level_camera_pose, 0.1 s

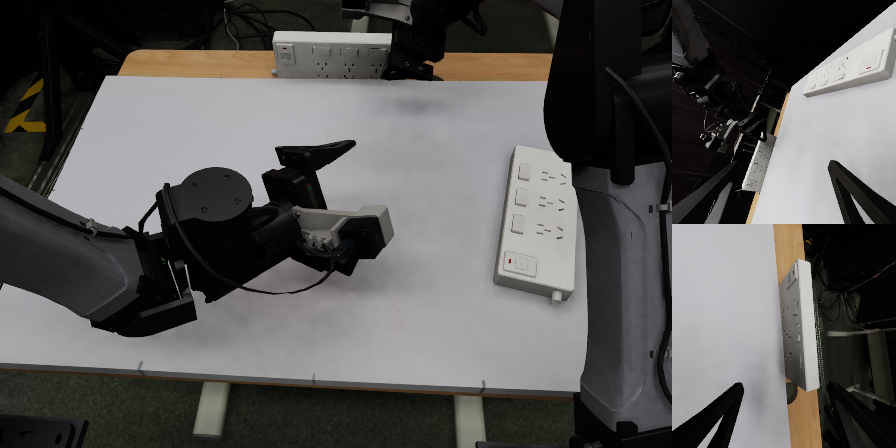R 63 446 622, -44 78 45, 13 -44 89, 91. L 7 429 345, 76 16 64, 23 84 -49, 92. Camera 552, -3 82 57, 100 4 0
R516611406456578545513456589091 L502607336576516564523584451092

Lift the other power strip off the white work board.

R526602391467575557541457580092
